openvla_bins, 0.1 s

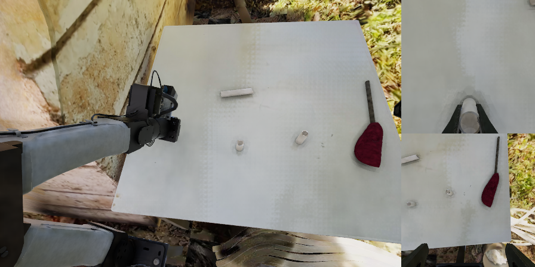R 335 -28 276, 17 5 98, 98 13 -17, 92. L -89 -24 621, 24 -9 97, 95 21 -22, 18. Camera 553, -8 -49 -87

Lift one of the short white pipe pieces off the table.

128 128 128 128 128 128 255 129 128 128 128 128 129 26
